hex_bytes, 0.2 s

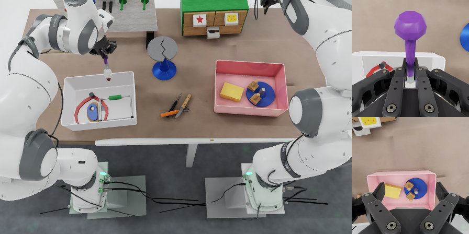R 380 754 740, 2 100 6, 99 -2 -11, 88. L -310 891 649, -3 99 13, 99 2 12, 13. Camera 1110, -1 92 38, 100 1 0

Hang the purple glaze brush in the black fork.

80080080080080080000092C8238428039507FFFFF
